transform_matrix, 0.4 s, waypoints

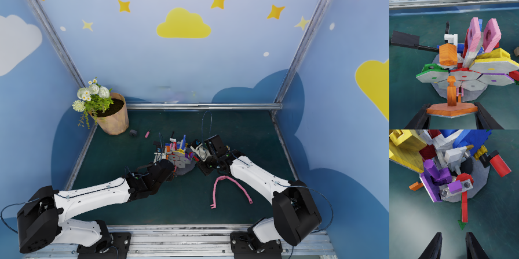R 296 -88 132, 38 43 -82, 71 -70 -4, 27. L 282 73 158, 81 -12 -58, -12 -99 3, 53. Camera -122 -54 889, 63 0 -77, 0 -100 0
right matrix: 0.592 0.710 0.381 0.296 0.569 -0.703 0.426 -0.088 0.571 -0.035 -0.820 0.132; gripper: 0.027
left matrix: 0.578 -0.120 0.807 0.282 -0.042 -0.992 -0.117 0.073 0.815 0.034 -0.578 0.158; gripper: 0.053

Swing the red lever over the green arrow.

right matrix: 0.576 0.685 0.445 0.306 0.542 -0.728 0.419 -0.090 0.611 0.000 -0.791 0.141; gripper: 0.026
left matrix: 0.556 -0.095 0.826 0.288 -0.041 -0.995 -0.088 0.075 0.830 0.015 -0.557 0.163; gripper: 0.012
